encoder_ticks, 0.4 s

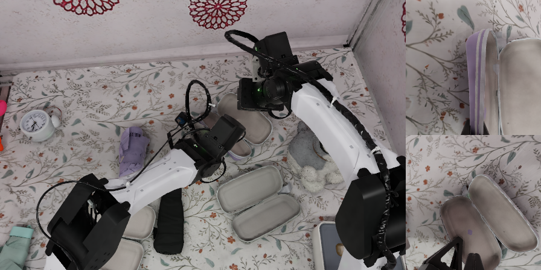R joints 12 111 97 -48 -9 19, 463 -173 175, 44 25 -86, 1 -96 -28, 0. L joints -49 138 105 -20 -21 -84, 432 -102 47, 64 -18 -75, 45 -69 56, 7. Camera 21 -40 833, 48 -3 -88, -8 -100 -1
2184,3312,3155,1498,1946,2260,0,1491,3616,3239,1820,1804,1097,7

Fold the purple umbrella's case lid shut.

2184,3312,3155,1498,1946,2260,0,1547,3531,3183,1780,1894,1209,0
